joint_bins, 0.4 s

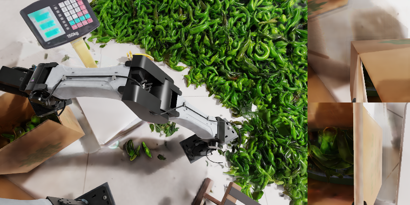R joints 53 134 120 -48 2 48, 347 201 288, 31 35 -88, 13 -94 -33, 4. L joints 41 125 107 -66 16 31, 371 507 277, 25 -13 -96, 12 -98 17, 4. Camera -1 -19 830, 34 -17 -93, -46 -89 -1

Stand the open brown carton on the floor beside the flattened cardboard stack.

128 127 127 129 128 128 0 128 129 129 126 128 129 0
